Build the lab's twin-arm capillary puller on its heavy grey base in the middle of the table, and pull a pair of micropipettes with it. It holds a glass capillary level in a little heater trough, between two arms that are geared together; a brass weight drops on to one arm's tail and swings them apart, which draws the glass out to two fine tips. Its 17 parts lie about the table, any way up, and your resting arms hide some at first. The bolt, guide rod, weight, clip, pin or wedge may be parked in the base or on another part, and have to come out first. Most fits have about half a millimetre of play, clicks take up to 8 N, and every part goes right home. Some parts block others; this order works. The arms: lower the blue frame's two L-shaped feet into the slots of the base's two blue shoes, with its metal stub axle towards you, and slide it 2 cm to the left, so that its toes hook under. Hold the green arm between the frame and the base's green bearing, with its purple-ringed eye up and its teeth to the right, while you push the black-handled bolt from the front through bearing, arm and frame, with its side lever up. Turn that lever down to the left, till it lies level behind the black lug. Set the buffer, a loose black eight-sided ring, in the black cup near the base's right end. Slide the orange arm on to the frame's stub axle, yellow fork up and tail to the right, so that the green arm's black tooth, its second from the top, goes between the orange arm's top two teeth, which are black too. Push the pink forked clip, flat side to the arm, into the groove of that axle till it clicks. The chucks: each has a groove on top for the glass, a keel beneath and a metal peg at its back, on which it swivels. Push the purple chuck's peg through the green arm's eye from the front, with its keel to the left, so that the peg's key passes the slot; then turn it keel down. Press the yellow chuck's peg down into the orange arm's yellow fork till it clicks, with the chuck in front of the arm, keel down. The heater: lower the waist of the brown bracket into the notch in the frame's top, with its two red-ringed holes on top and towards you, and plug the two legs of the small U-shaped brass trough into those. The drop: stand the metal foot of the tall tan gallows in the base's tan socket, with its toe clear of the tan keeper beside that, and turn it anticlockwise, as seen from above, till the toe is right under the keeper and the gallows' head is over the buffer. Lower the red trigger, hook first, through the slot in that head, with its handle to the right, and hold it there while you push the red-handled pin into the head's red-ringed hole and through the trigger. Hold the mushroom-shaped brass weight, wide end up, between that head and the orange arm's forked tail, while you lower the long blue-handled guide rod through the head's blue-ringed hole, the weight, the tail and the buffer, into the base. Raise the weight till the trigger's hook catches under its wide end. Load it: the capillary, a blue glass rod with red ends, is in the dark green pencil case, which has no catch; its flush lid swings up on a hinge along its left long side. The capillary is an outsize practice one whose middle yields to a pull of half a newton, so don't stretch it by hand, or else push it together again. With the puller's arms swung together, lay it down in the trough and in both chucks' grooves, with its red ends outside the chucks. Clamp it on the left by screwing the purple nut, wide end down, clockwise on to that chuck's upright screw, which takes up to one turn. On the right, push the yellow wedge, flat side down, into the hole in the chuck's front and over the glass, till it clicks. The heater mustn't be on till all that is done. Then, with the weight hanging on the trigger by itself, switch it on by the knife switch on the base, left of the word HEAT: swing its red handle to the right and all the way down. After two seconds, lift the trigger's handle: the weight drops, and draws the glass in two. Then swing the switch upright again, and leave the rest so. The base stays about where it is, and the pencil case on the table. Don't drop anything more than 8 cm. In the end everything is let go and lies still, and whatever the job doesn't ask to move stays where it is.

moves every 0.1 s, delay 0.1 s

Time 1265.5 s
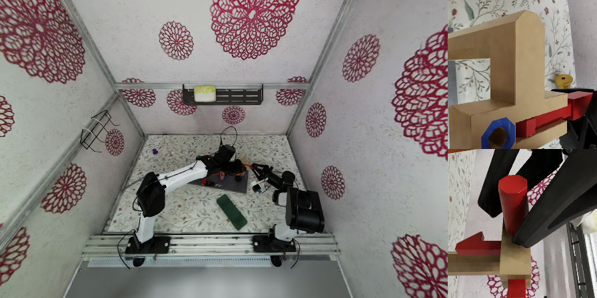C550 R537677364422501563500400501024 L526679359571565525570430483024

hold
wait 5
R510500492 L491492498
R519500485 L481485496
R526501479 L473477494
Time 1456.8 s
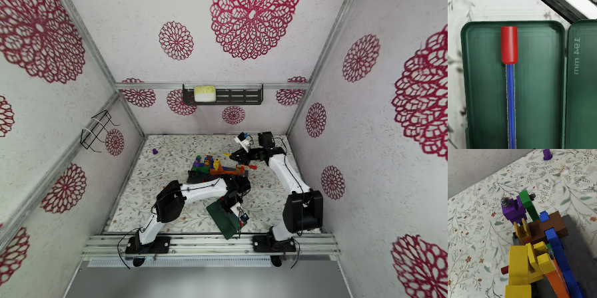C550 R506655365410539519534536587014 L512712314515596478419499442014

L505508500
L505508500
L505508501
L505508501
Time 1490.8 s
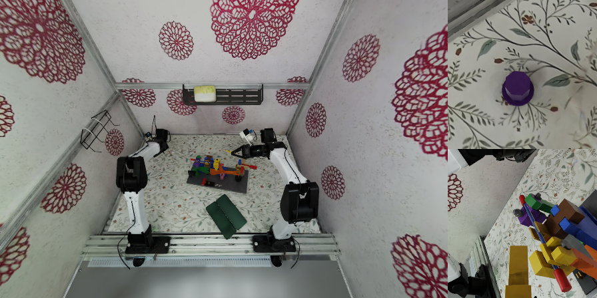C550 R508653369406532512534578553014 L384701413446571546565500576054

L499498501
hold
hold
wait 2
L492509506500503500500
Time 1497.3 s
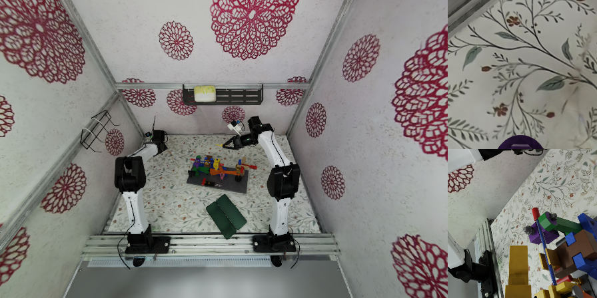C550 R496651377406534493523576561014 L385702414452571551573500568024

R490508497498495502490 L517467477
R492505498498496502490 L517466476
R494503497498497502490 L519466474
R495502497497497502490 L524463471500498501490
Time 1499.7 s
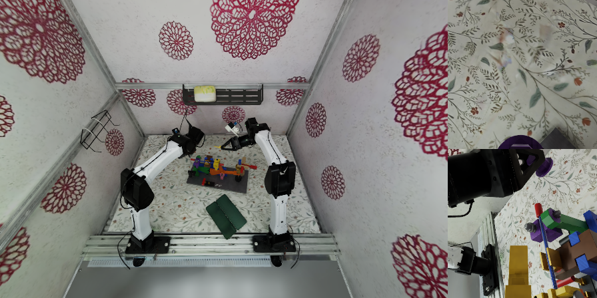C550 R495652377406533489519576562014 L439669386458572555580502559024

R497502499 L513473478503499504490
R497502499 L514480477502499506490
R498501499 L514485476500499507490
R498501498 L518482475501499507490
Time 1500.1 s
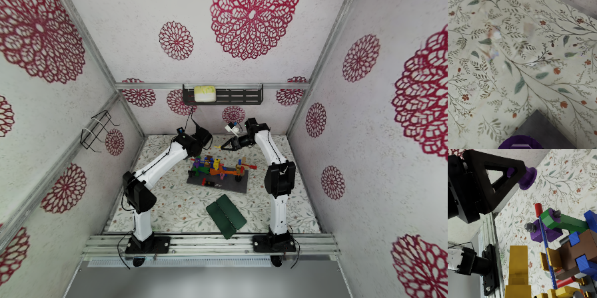C550 R495652377406532489519577561014 L449662381460569560582499557024

R498501499 L513484479501499506490
R498501499 L510486480502499506490
R498501499 L505489481502498507490
R498501499 L504489484502498507490
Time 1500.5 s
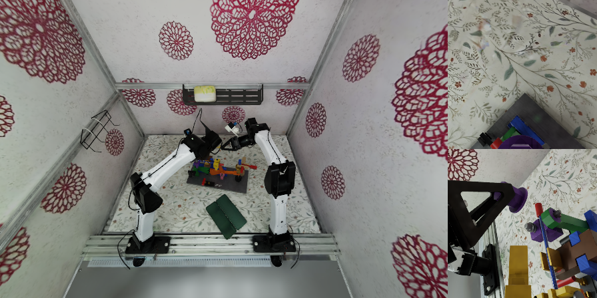C550 R495652377406532489519577561014 L458659376461568562584498555024

R498501499 L504489485502498506490
R498501499 L502489486502499506490
R498501499 L495490490501498506490
R498500499 L491494492501498506490
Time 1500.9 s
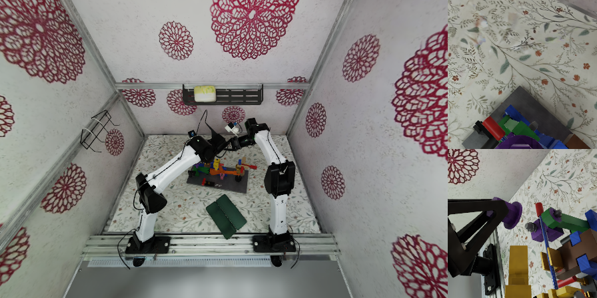C550 R494653377406532488519577561014 L463658372461567563584498554024

L490498495501498506490
L490502495501498506490
L492503495501498505490
L493501495502498504490
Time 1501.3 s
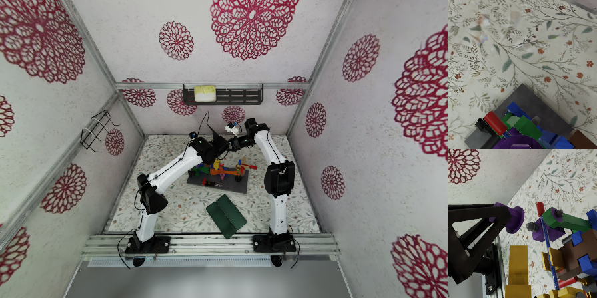C550 R494653377406532488518577561014 L463660372459567562584501555024

L493498496503499503490
L492495496503499503490
L491491496503499503490
L491485496503499502490
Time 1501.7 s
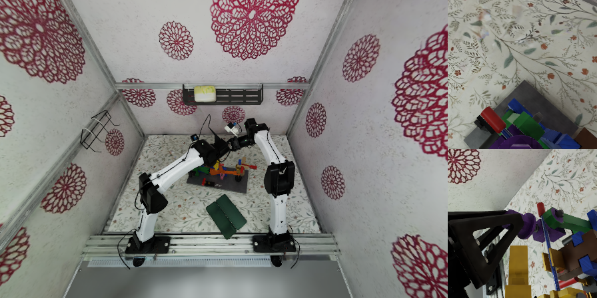C550 R494653376406532488518577561014 L464664372458567562584502555024

L490485495503499503490
L490485495503499503490
L490485495503499503490
L490485495503499503490
L490485495503499503490
L490485495503499503490
L490486495502499502490
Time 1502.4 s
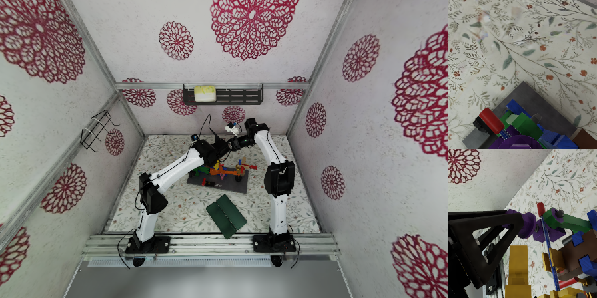C550 R494653376406532488518577561014 L464663372457566562583502555024

L491487495
L493490496
L495493497
L497496498
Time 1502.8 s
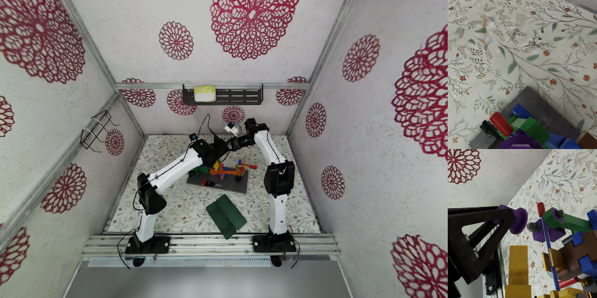C550 R494653376406532488518577561014 L462661371457565563583502555024

L497496498
L497496498
L497496498
L497496499
L497496499
L498496499
L498496499
L498496499
L498496499
L498496499
L498496499
L498500499
L497504498500499501490
L497505498
L499506499
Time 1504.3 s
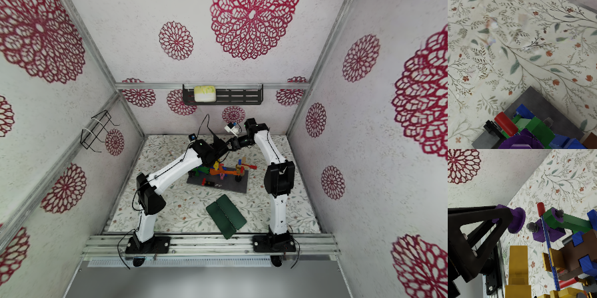C550 R494653376406532488518577561014 L462661371456564562583503556024

L499507500
L500506500
L500505500
L501502501
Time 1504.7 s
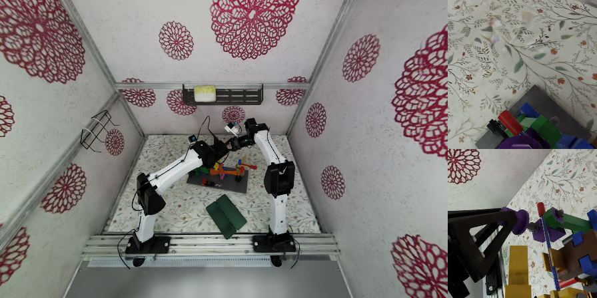C550 R494653376406532488518577561014 L461663370455564562583505556024

L501502501
L501502501
L500503500
L500503500501499500490
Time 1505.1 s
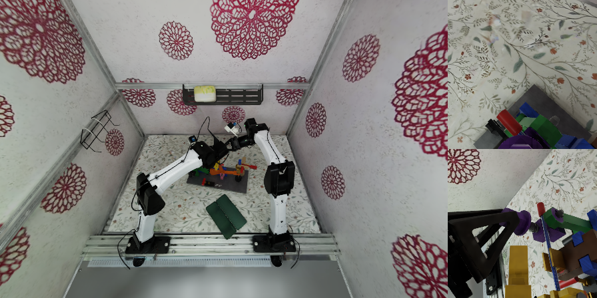C550 R494653376406532488518577561014 L461664370455564562583504556024

L500502500
L500502501
L500504500
L500505500
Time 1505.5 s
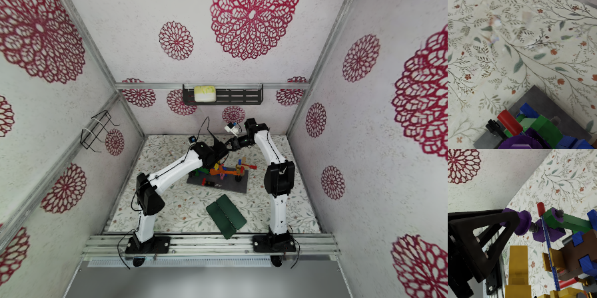C550 R494653376406532488518578561014 L461664370454564562582504557024

L500505500
L501503500
hold
hold
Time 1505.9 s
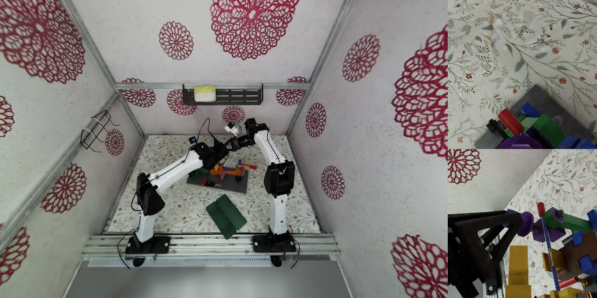C550 R494653376406532488518578561014 L461665370454564562582504557024

hold
L500502500
L500503500
L500503500
L501502501
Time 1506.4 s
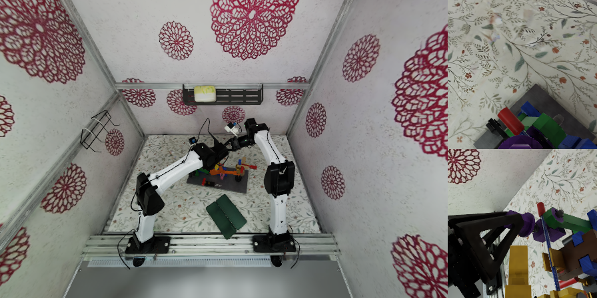C550 R494653376406532488518578561014 L461666370454564562582504557024

L501502501500500499490
L501502501
L500503500
L500504500
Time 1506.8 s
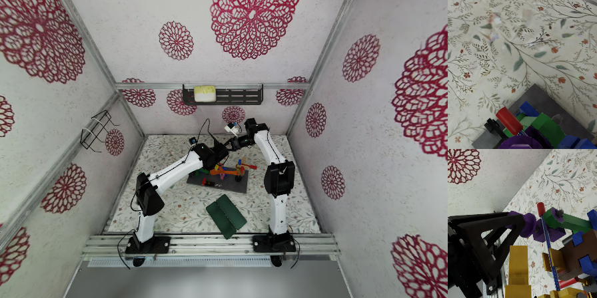C550 R494653376406532488518578561014 L461666370454564562582504557024

L500504500
L500503501
L500503501
L500503500
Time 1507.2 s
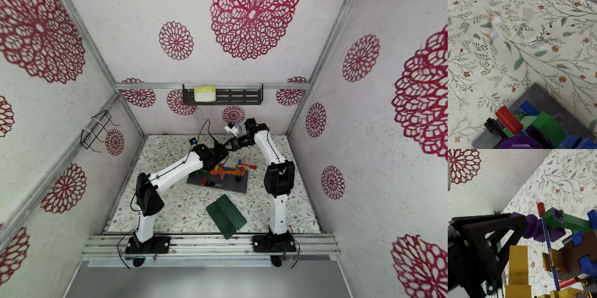C550 R494653376406532488518578561014 L461667370454564562582504557024

hold
hold
hold
hold
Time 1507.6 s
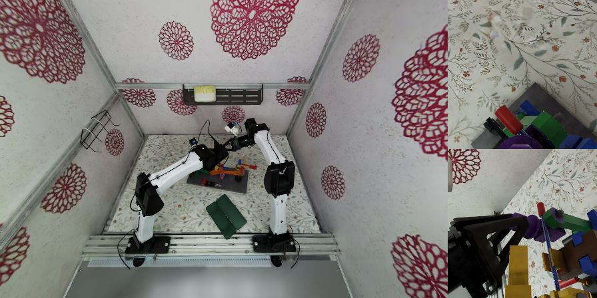C550 R494653376406532488518578561014 L461668370454564562582504557024

L500502500
L500503500
L500503500
L500503501
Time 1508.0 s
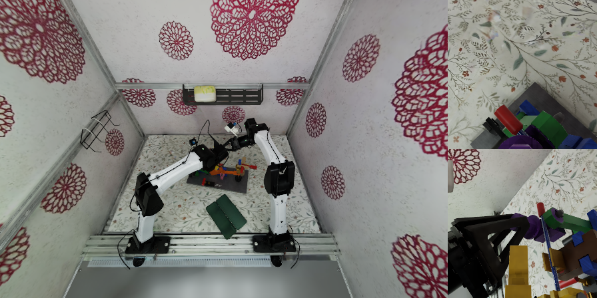C550 R494653376406532488518578561014 L461668370454564562582503557024

L500503501
L500503500
L501503500
L501503500
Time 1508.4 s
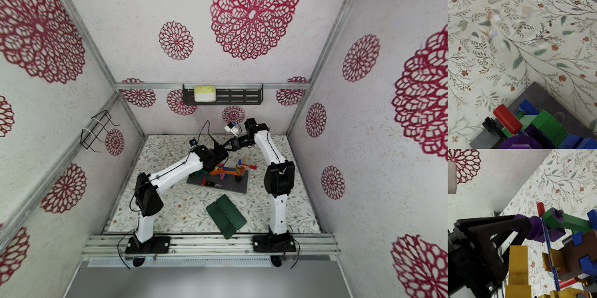C550 R494653376406532488518578561014 L461669370454564562582503557024

L501503500
L500503500
L500503500
L500503500
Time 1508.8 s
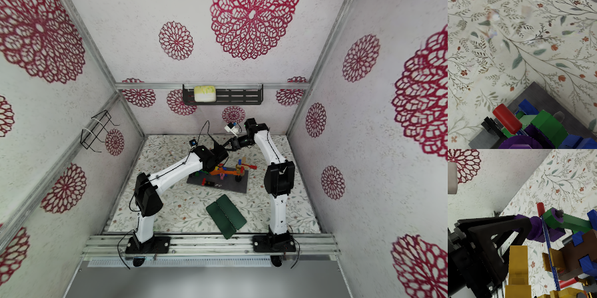C550 R494653376406532488518578561014 L461669370455564562582503557024

L500503500
L500503500
L500503500
L500503500
L501503500
L501503500
L500503500
L500503500
L501503500
L501503500
L501503500
L501503500
L501503500
L501503500
L500503500
L501503500
L501503500
L501503500
L501503500
L501502500
L501502500
L501502500
L501502500
L501502500
L501502500
L502503500498505501508
L503503500498511503500
L504505500498516502500
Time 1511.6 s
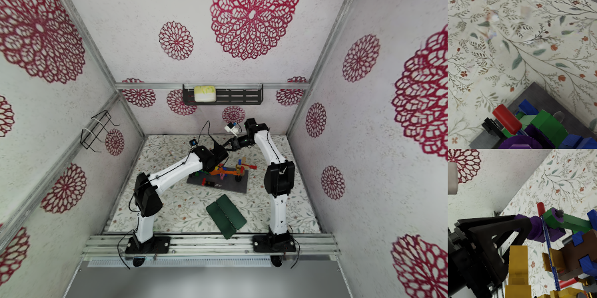C550 R494653376406532488518578561014 L461669370455563563583504555024

L505506499497519500500
L505506501496521500500
L505505502496523500500
L505505502496524500500
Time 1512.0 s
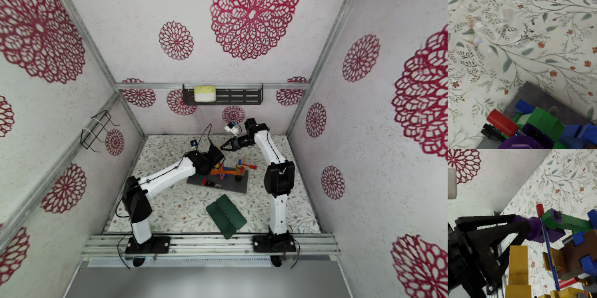C550 R494653376406532488518578561014 L461669370467563570592507538024

L505505502496525501500
L505505502496525501500
L505506501496526502500
L504506501496527502500
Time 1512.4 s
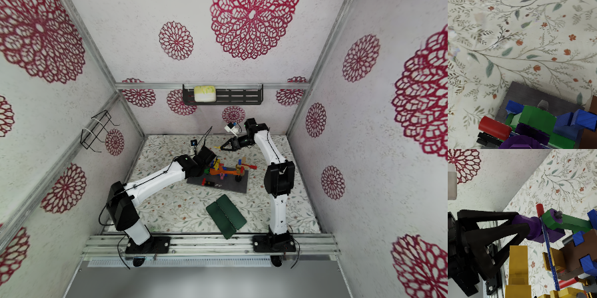C550 R494653376406532488518578561014 L461669370483564575598508516024

L504506501496527502500
L503506500496528503500
L503507500496528503500
L503507499496529503500
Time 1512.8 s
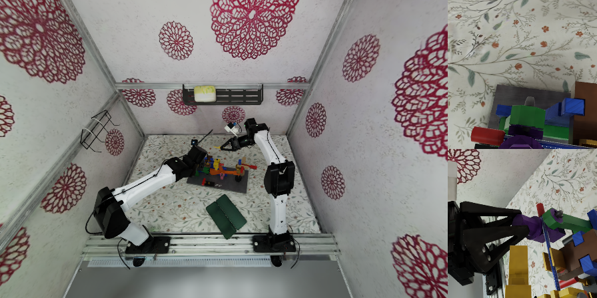C550 R494653376406532488518578561014 L461669371501566575599509490024

L503507498496529503500
L502507497497529503500
L502508497497529503500
L502507496497529503500
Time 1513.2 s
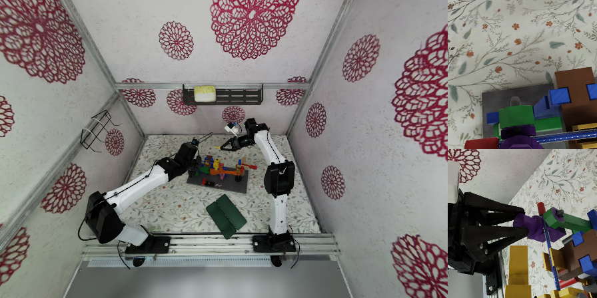C550 R494653376406532488518578561014 L461669371518568571594509467024

L502507496497529503500
L502507496497529503500
L502508495497529502500
L502507495497529502500
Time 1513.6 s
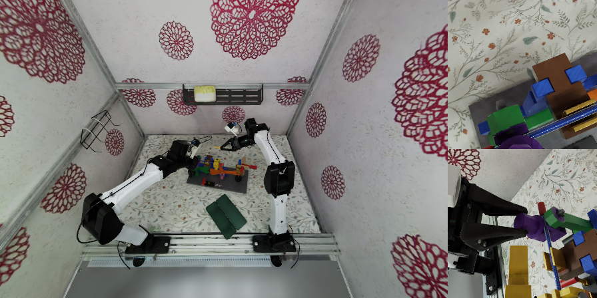C550 R494653376406532488518578561014 L462669372537570561580509440024

L502507496497529502500
L502507497497529503500
L502506496497528503500
L502506496497528502500
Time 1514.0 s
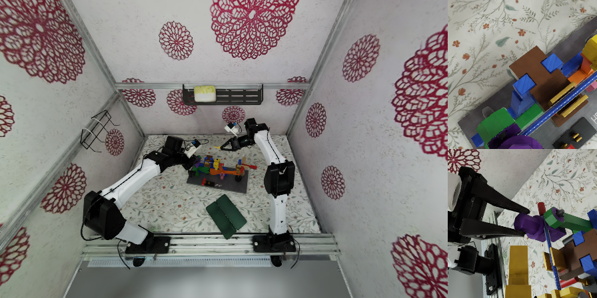C550 R494653376406532488518578561014 L462670372551572547561509421024

L501506497498527502500
L500506497498526502500
L500506497498526502500
L500505497498525502500
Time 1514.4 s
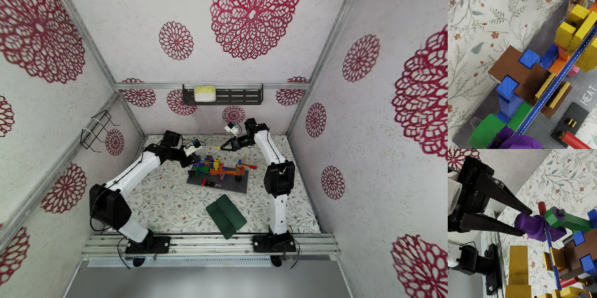C550 R494653376406532488518578561014 L462670372559573534542508410024

L500505497498525501500
L499505497499524501500
L499505497499524501500
L499505497499523501500
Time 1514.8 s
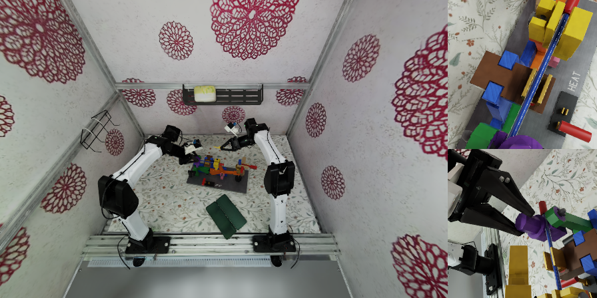C550 R494653376406532488518578561014 L463670372565575516517506402024

L499505498499523500500
L499505498499522500500
L499505498499521500500
L499504498500515500500
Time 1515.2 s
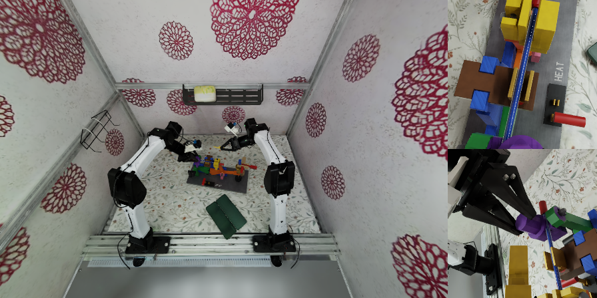C550 R494653376406532488518578561014 L463670372565576500495505400024

L499504498500509499500
L499504499500504499500
L500504502
L500503503
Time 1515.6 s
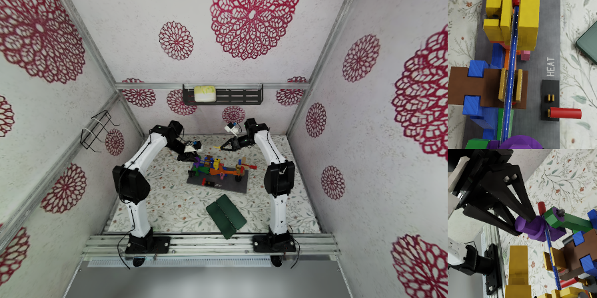C550 R494653376406532488518578561014 L463670371565576496488506401024

L500503503
L500503504
L500503504
L500503504
L500503504
L500503504
L500503504
L500503504
L500503504
L500503504
L500503504
L500503504
L500503504
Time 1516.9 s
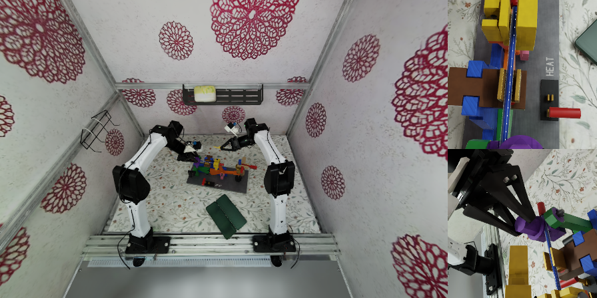C550 R494653376406532488518578561014 L463670371565576496487506401024

L500503503
L500503503
L500503502
L500503502
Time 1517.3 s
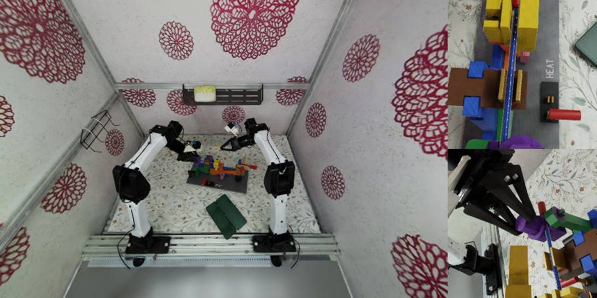C550 R494653376406532488518578561014 L463670371566575496488505401024

L500503502
L500503502
L500503502
L500503501
L500503501
L500502501
L500501500
hold
L500500500500500500500
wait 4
L500500501500500500525
L500500501500500500525
L500499500501500500515
L501495499
